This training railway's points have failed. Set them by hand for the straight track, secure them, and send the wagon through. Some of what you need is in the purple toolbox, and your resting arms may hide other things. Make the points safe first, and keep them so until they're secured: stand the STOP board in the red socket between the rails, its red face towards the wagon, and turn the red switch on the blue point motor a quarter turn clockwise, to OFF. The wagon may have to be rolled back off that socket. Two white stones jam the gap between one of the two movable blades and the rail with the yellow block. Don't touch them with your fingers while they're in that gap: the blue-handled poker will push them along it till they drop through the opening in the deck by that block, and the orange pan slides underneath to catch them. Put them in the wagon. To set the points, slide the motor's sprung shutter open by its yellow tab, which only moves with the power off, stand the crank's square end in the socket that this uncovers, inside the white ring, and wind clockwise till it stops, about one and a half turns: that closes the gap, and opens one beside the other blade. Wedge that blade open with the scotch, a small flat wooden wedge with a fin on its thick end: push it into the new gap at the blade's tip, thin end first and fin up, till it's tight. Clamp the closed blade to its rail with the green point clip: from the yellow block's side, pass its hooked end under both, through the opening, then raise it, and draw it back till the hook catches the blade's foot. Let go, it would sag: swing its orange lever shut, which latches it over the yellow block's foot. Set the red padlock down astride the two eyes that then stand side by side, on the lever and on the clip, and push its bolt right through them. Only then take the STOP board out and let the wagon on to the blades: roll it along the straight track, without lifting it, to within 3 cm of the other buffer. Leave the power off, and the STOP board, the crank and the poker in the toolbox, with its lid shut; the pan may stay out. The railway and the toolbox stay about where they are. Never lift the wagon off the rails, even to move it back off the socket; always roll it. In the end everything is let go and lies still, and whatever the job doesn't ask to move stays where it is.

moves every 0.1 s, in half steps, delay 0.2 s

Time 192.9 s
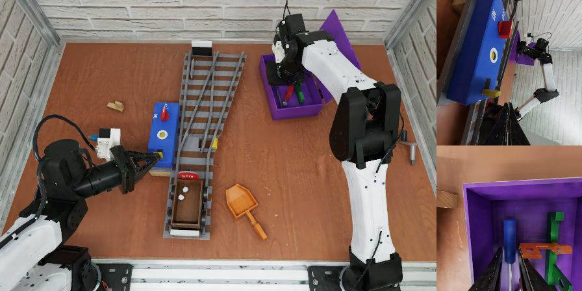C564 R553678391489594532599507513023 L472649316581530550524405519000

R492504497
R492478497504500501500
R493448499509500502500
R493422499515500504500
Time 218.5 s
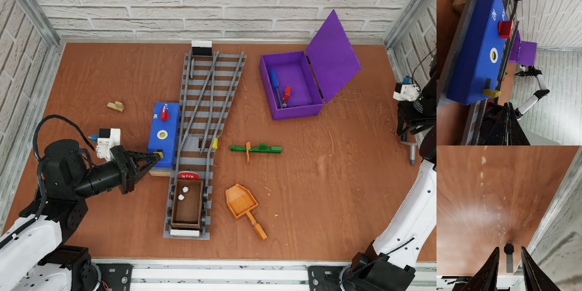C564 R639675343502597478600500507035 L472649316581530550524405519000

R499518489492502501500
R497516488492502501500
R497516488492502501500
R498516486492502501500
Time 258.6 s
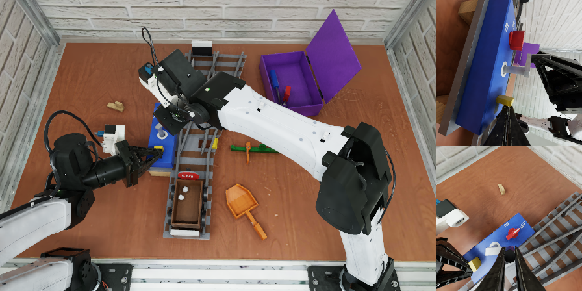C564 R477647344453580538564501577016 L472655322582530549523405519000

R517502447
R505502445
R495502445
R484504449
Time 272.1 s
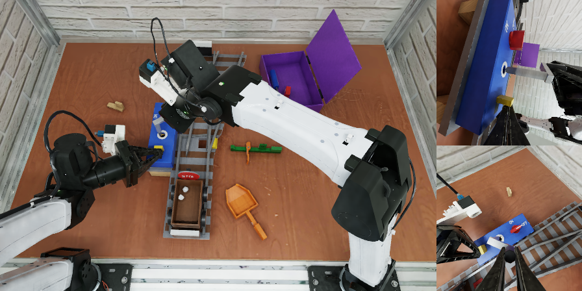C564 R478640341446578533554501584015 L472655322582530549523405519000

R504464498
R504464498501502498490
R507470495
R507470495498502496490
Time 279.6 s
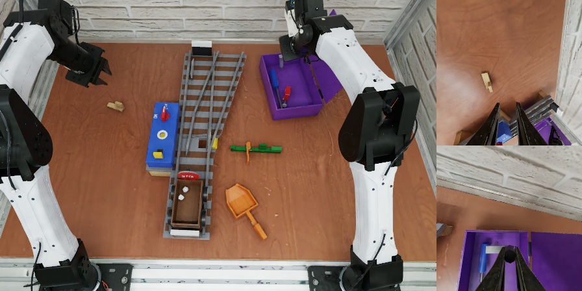C564 R564657406505580560597481517015 L430655378522593529538465586025

R511490506504506498490 L540550430459502481500
R511490506504506498490 L539548431462502480500
R509490505504504498490 L540546433462502480500
R509490505504504498490 L540548433462502480500
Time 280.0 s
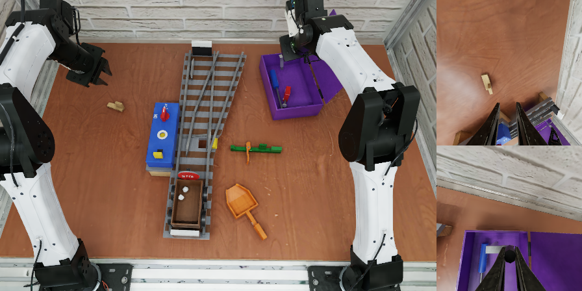C564 R564657406505580560597481517015 L429657379522594527537466587025

R508490503504504498490 L540548433462502480500
R506490505504504498490 L540548433462502480500
R506490505504504498490 L540548433462502480500
R506490505504504498490 L538544436464502481500
R506490505 L533534442470502484500
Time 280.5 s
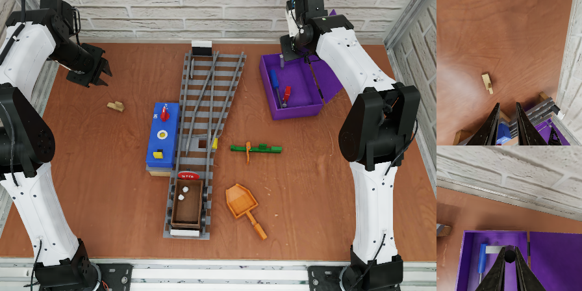C564 R564657406506580560597481517015 L430658378523594525536468587025

R506490505 L524522453476502489500
R505492504 L519512459482502491500
R503492505 L519510464485502493500
R502492504 L517510465485502493500
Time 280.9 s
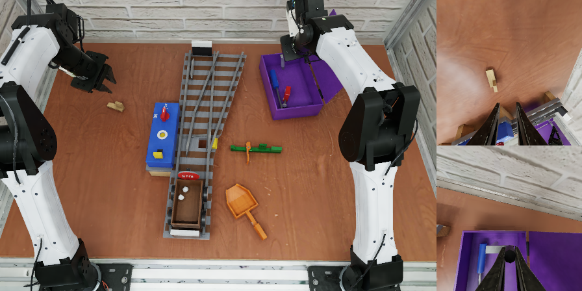C564 R565657406507580560597480516015 L432661375527594519535472590025

R502492504 L518508468485502493500
R500492503 L516504470487502494500
R499492504 L516504470487502494500
R499492504 L516504470487502494500
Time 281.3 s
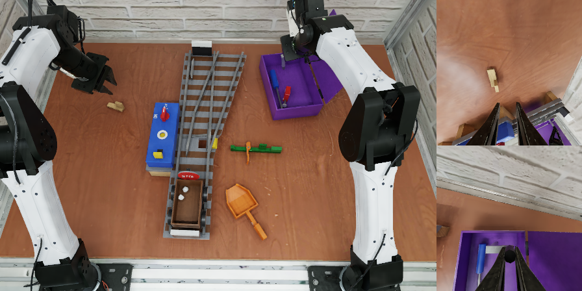C564 R565657406508580560597479515015 L432662374528594518534473590025

R500492503 L515504471487502494500
R499492504 L516504470487502494500
R499492504 L515504471487502494500
R499492504 L515504471487502494500
R499492504 L515504471487502494500
R499492504 L516504470487502494500
R499492504 L516504470487502494500
R499492504 L513504474488502496500
R499492504 L511504476490502497500
R499492504 L510504477491502495500
R499492504 L512504479491502495500
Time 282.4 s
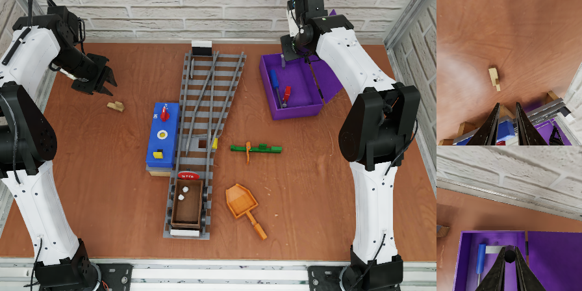C564 R565657406508580560597479515015 L432662373528594516534474590025

R499492504 L512504479491502495500
R499492504 L512504479491502495500
R500492503 L510504477490502497500
R500494503 L510504477490502497500
R500496500 L510504477490502497500
R502496501 L510504480490502497500
R500496500 L510504480492502497500
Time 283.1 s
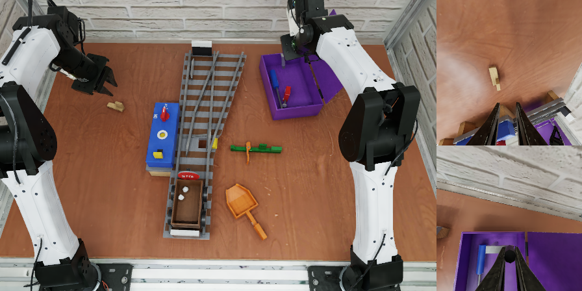C564 R565657407508579560597480515015 L432662373529594516534474590025

L508502483492502497500
L508502486494502498500
L508502486494502498500
L508502486494502498500
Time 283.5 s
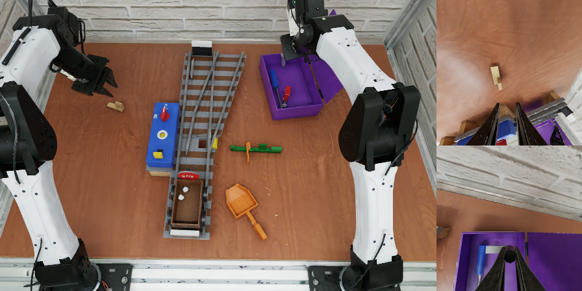C564 R565657407507579561597480515015 L433662372529595515534475591025

L508502486494502498500
R502510501500500500509 L510522485486500499500
R503524502 L512540484478500498500
R506532492496498499500 L512554484473500499500
R510540477491496495500 L511556483472502500500
R512536466487494494500 L509542482476502501500
R512528456485492493500 L506530482482502501500
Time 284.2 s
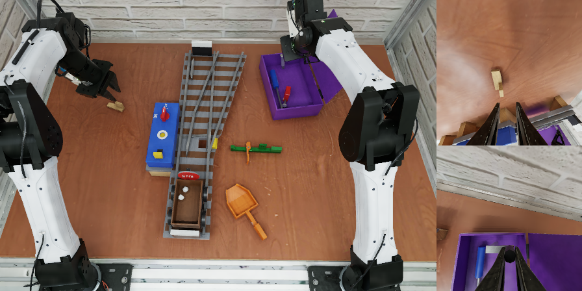C564 R566659407508579561597480514016 L433669372530595507534482592025

R515540448479490488500 L505524481486500502500
R517550442474488487500 L504524482486500502500
R519564441471488485500 L504518485489500501500
R520576436467488484500 L504512485490502503500
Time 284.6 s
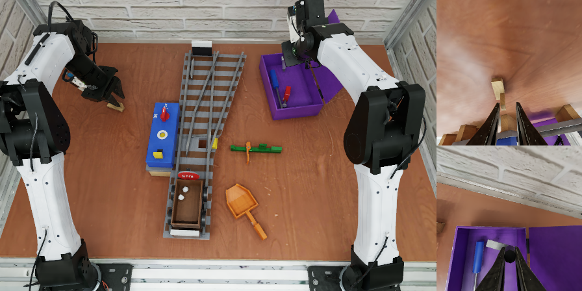C564 R566660404508580560596478516016 L434674372530595501534488593025

R521590435461490485500 L504504485492502501500
R522602433457492484500 L504498485493502502500
R524616427452492483500 L506498487493502502500
R525628423448494482500 L504500485493502502500
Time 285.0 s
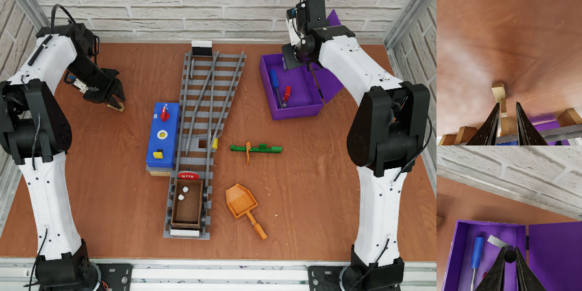C564 R567660402508580560595476519016 L434676372530595499534490594025

R525628423450494483500 L504500485493502502500
R525626423450496483500 L503500487494502501500
R525626423450496483500 L503500487494500501500
R525626423450496483500 L503500487493502502500
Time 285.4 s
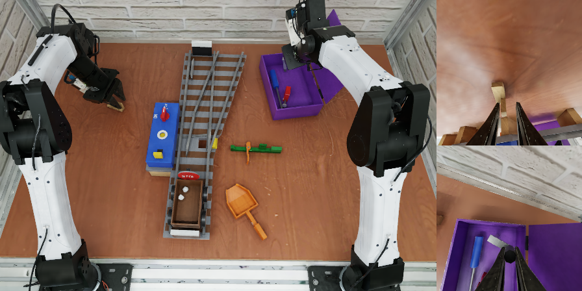C564 R567660402508580560594475521016 L434676372530595499534490594025

R525626423451496484500 L503500487493502502500
R525626423451496484500 L503500487494502501500
R525626423451496484500 L504500485493502502500
R525626423448498485500 L504502485493502502500
R526626421448498485500 L504502485493502502500
R526626421448498485500 L504500485493502502500
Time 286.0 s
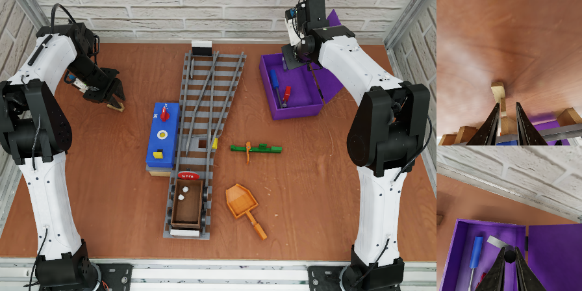C564 R567660403508579560594474522016 L434676372530595500534490594025

R525626423450498486500 L504502485493502502500
R525626423450498486500 L504500485494500501500
R525626423450498486500 L504502485493500502500
R500500500500500500500 L500500500500500500500
hold
R501504496
R501506496 L501500496
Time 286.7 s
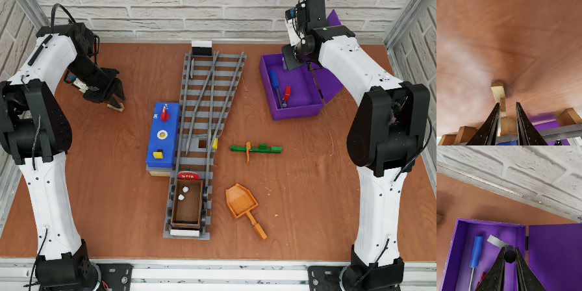C564 R567660402508580560594474522016 L434676372530595500534489594025

R501506496 L501500493
R501506496 L501500493
R502504497 L499500494
R501502498500500500500 L499500494
R500500500 L501500493
L501500493
L501500493
L499500494
L499500494
L499500494
L501500493
L501500493
L501500493
L501500493
L501500493
L499500494
L501500493
L501500493
L501500493
L501500496
L500500500500500500500
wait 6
R506522487491500498500 L502500491494500501500
R508544473482500494500 L505500481492502501500
R512566459473498492514 L505500481492502501500
R517586447465498490500 L504500485493502502500
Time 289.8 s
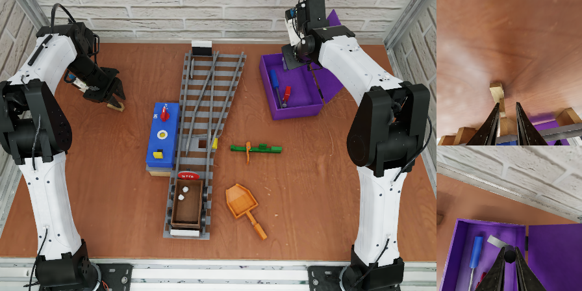C564 R567660403508579560594474522016 L434676372530595500534489594025

R519602441460498489500 L503502490
R515602443462498490496 L505500491
R500550452474496495500 L503500492
R489484463489494501500 L502500494
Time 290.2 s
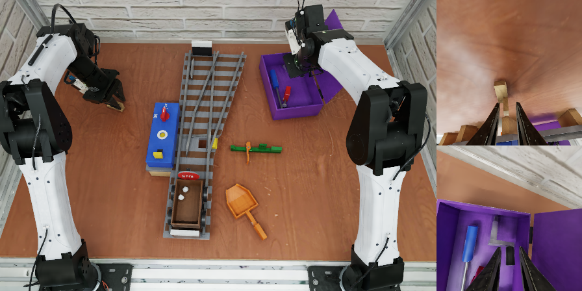C564 R570669397512586550593473525028 L434676371530595498534491594025

R479430478502494507500 L502500494
R474400475511488511500 L502500494
R471378469516484518500 L502500494
R471384469518482519500 L502500494
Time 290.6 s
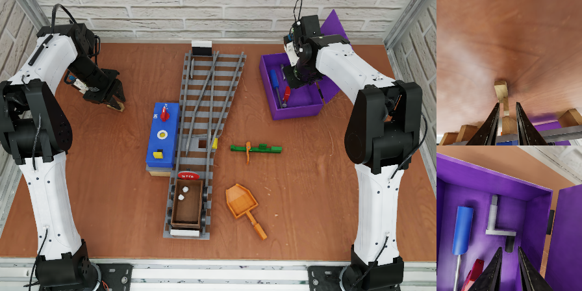C564 R571673391514590541592474528026 L434676371530595498534491594025

R469394465520476523500 L502500494
R475410455520470526500 L502500494
R477428459520470523500 L502500494
R469424458525464527500 L502500494
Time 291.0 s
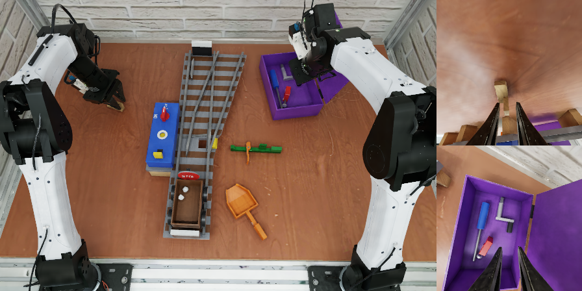C564 R569659384505589546592478533026 L434676371530595498534491594025

R458422457528458529500 L504500495
R451432446524452531500 L502500497
R448436446524448531500
R443448447522444533504
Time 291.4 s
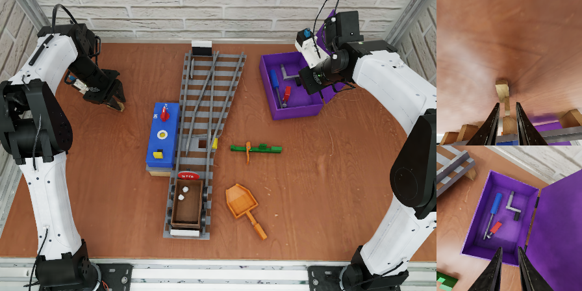C564 R569654375492587549590485542026 L434676370530596497534492594025

R437460440521442532500
R436464436519440530505
R434462435519440530500
R437462435521440532500
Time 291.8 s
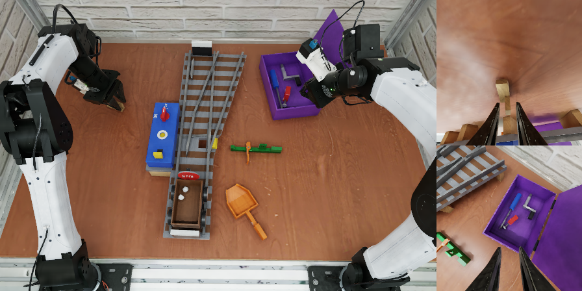C564 R565651364468582548579495562029 L435676370529596497535493594025

R439466432520440533500
R442476431520440533500
R445482431520440533500
R448496431516438531505
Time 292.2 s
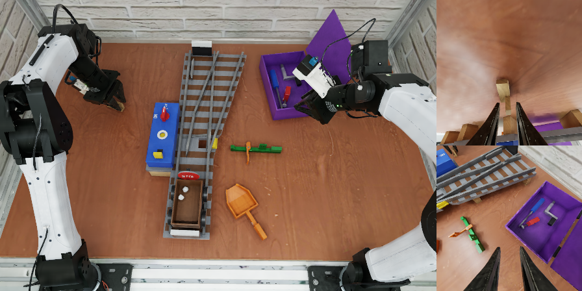C564 R560652355451577541564500577031 L435676370529596496535493594025

R452506432515438530505
R458520437513442528500
R464534439507448526500
R469536445504454524500
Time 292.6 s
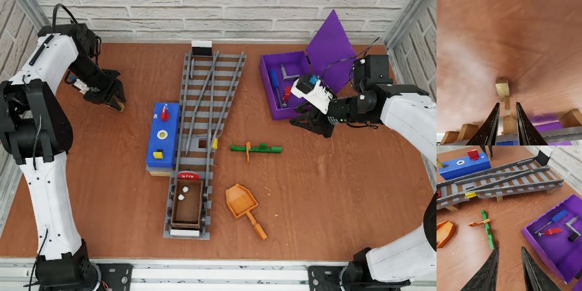C564 R555654346434569530542501591036 L435676370529596497535493594025

R474514462505466519500
R475506467505472519500
R480502471504476518500
R481506472501478518500
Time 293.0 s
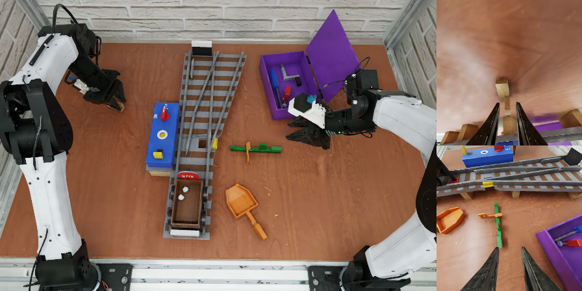C564 R552662340425564516521501598036 L435676370529596497535493594025

R483506474499482517500
R482500478499484517500
R481496480499486517500
R482498481499486517500
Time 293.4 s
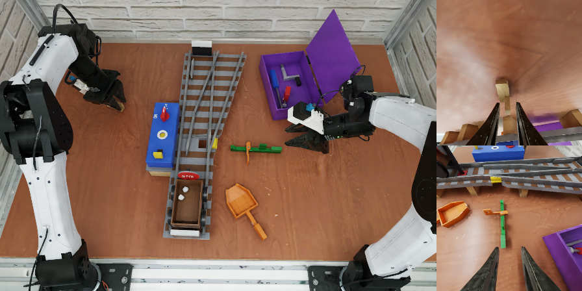C564 R552666337423563510513500599036 L435676370529596497535493594025

R482498481499486517500
R484490485498490516500
R484484488498492516500
R486480492499496514500
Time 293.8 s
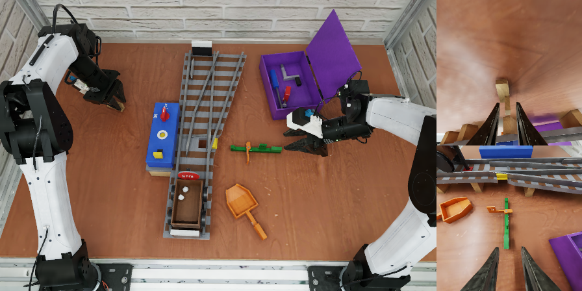C564 R551669335421562506507499600036 L435676370529596497535493594025

R487478494499496514500
R485480493497498513500
R485480493496498515500
R485480493496498515500
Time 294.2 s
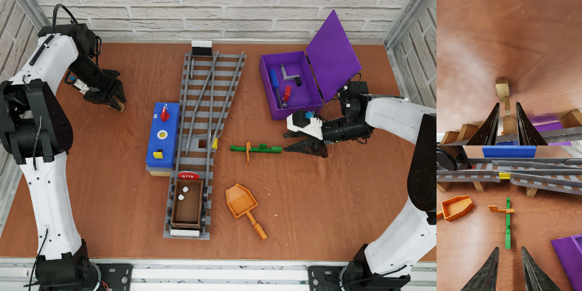C564 R551669335421561505505499600036 L435676370529596497535493594025

R485480493496498515500
R485480493496498515500
R485480493494498513500
R487480494494498513500
R488482496496500512500
R488484496497500510500
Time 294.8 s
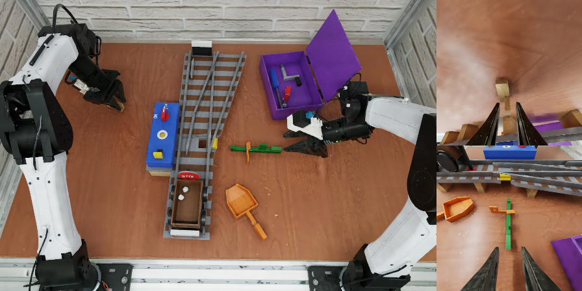C564 R551669335420560504505499600036 L435676370529596497535493594025

R488486496497500510500
R489486494497500510500
R489486494497500510500
R489486494498500509500
R489486494498500509500
R489486494498500509500
R491486495498500509500
R491488495498500509500
R491488495497500508500
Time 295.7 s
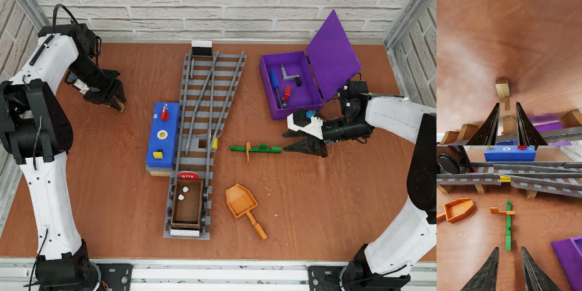C564 R551668335420559504504499600036 L435676370529596497535493594025

R491490495497500508500
R491490495498500506500
R491490495498500506500
R494490495498500506500
R494490495498500506500
R494490495498500506500
R492490494498500506500
R492490497498500506500
R494492495498500506500
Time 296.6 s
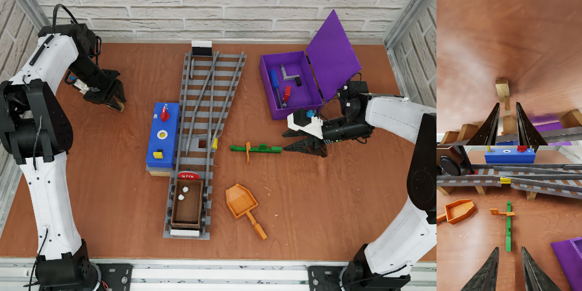C564 R550668335419559504504499600036 L435676370529596497535493594025

R494492495
R494494495
R494494495
R495494496
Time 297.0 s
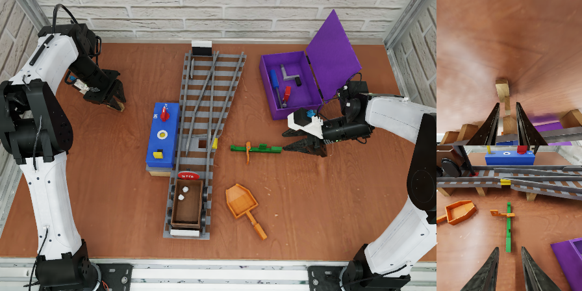C564 R550667335418558504504499600036 L435676370529596497535493594025

R495494496
R495494496
R495494496
R495494496
R497496495
R497496495
R498498496
R498498496
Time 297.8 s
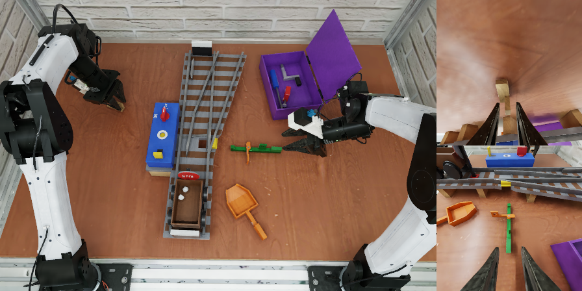C564 R550667335418557504504499600036 L435676370529596497535493594025

R498498496
R491516495 L500498500
R484532495 L500496500
R485530496 L500496500
R484534500
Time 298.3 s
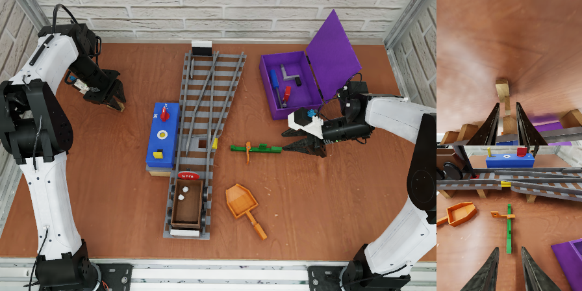C564 R550667335417556504505500600036 L435676370529596497535493594025

R485536506
R489532504
R492532504
R493528505
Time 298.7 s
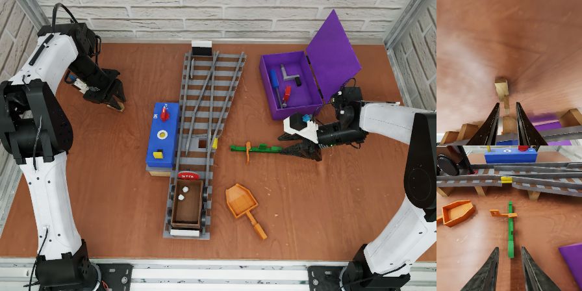C564 R548671334417556504505500600036 L435676370529596497535492594025

R492528504
R492528501
R492528501
R494528501
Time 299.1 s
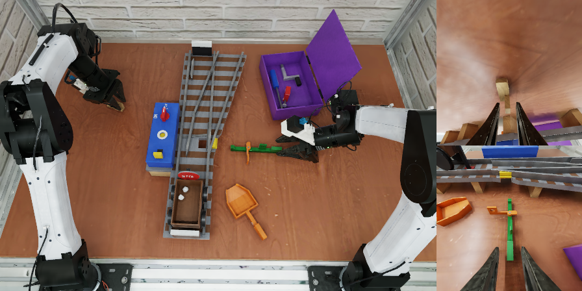C564 R547675334417556504505500600036 L435676370529596497535493594025

R494526501
R494520501
R494512501
R496510499
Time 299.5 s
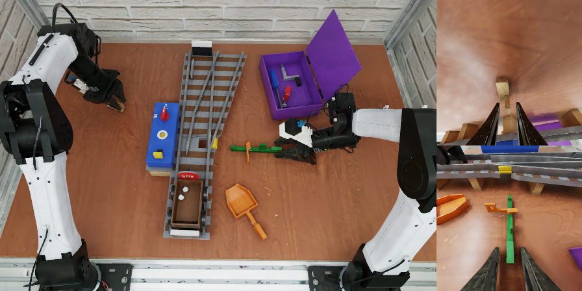C564 R547677334417556504505500600036 L435676370529596496535493594025

R497510498
R497510498
R497510498
R497510498
R497510498
R497510498
R497508498
R497506498
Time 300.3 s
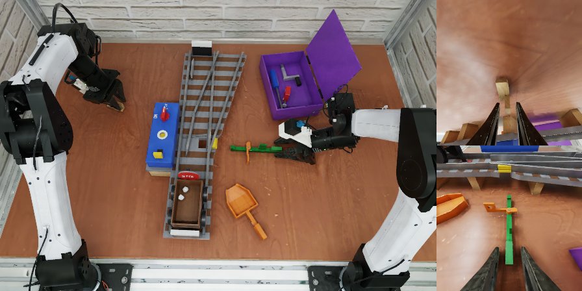C564 R546678335417556505505500600036 L435676370529596496535493594025

hold
hold
hold
R500502500498500499464 L500500500500500500475
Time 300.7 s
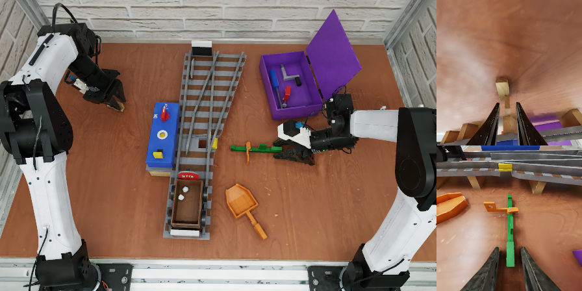C564 R546679334417556504505500600036 L435676370529596496535493594025

R500502500498500499464 L500500500500500500475
R500502500498500499486 L500500500500500500490
R500502500498500499491 L501498496498500499494
R500502500498500499491 L499498494498500499494
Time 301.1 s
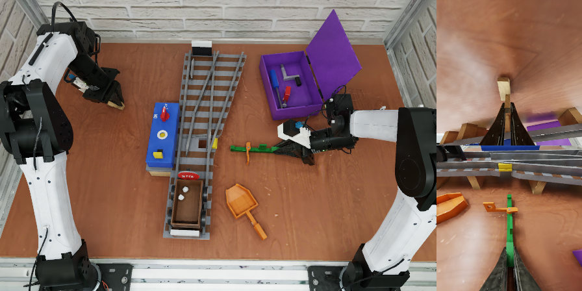C564 R546679334417556504505500600010 L434675371529596497535492593006

R500502500500500500491 L499498494498500499494
L499498494
L499498494
L499498494
L501498496
L502498494
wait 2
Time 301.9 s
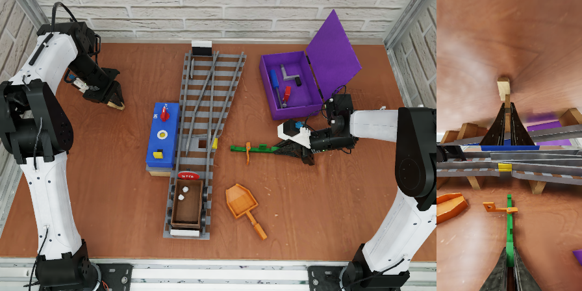C564 R546679334417556504505500600010 L435675370529596497535493594006

hold
L501468498503502502494
L502440497505504504494
L503438500506504505494
L508416499517510511494
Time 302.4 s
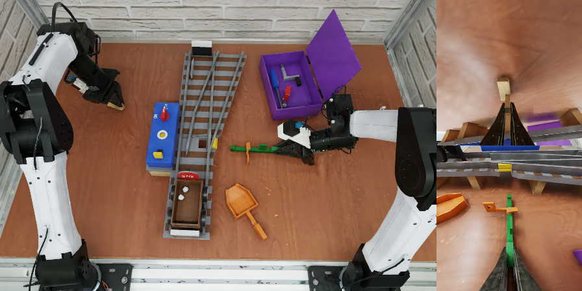C564 R546679334417556504505500600010 L435675370529595496535494594006

L515404491525516517494
L514404488526518518494
L517398491534522522494
L516404492536524526494
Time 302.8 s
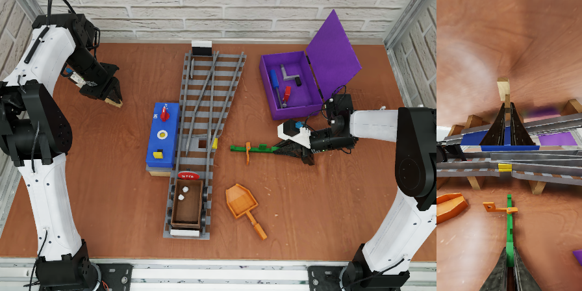C564 R546679334417556504505500600010 L436666368525597498539492592006

L511428493530520524494
L521432489528526520494
L529436480526532515494
L540446463517542511494
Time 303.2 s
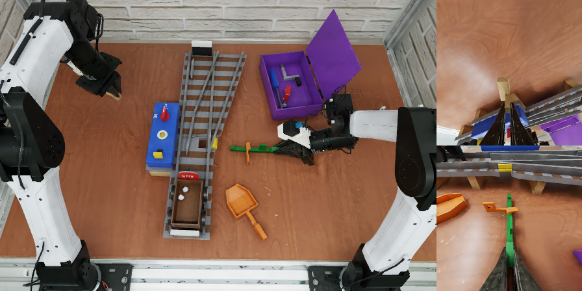C564 R546679334417556504505500600010 L440653364516598507551486585006

L550448453512548507494
R498490499 L554460448508550503494
R494478498 L556472439502550501494
R491476498 L544478451502540501494
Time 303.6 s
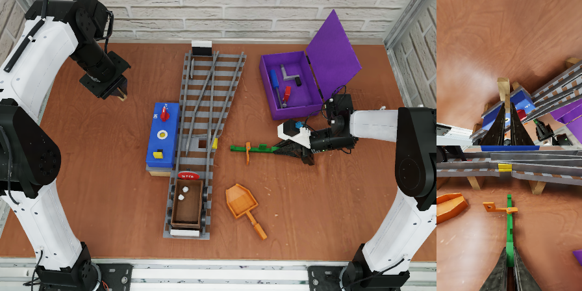C564 R546679334417556504505500600010 L446647359514599510565484574006

R479480494499500504491 L547478450501540498494
R469482494499500507491 L551478446501542498494
R472482496502500507491 L544478451502536497494
R467486497501500508491 L549476447502538497494
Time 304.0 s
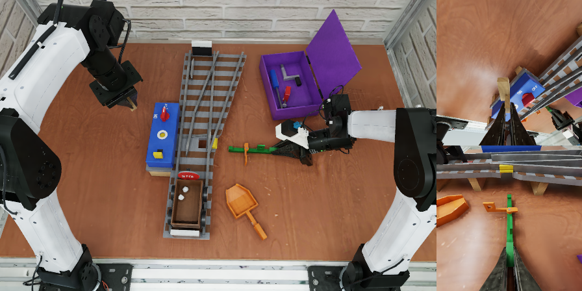C564 R544679334417555503505502600010 L454646350514599504580487559006

R466488498503502510491 L552476444501540496494
R471490498501502508491 L546478452501536496494
R482490501 L551478446499538494494
R492490504 L553480443499540494494
